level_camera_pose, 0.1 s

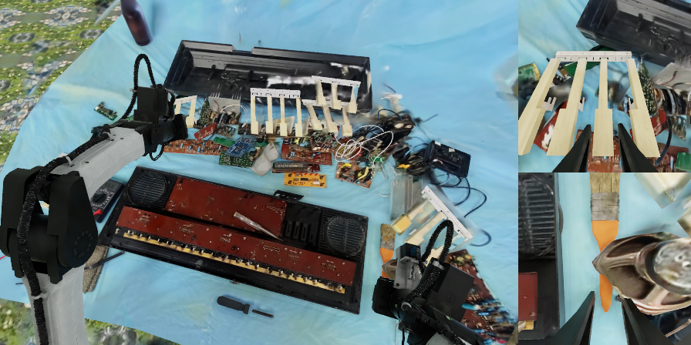R 288 666 67, 11 93 36, 96 -1 -27, 36. L -243 633 502, 0 74 67, 98 -12 13, 35. Camera 682, 0 87 49, 100 0 0
R572667267511593536596499473036 L439658376500574567598488513035

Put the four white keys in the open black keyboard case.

R571667266510593535596501472035 L439658376502574568599488511034
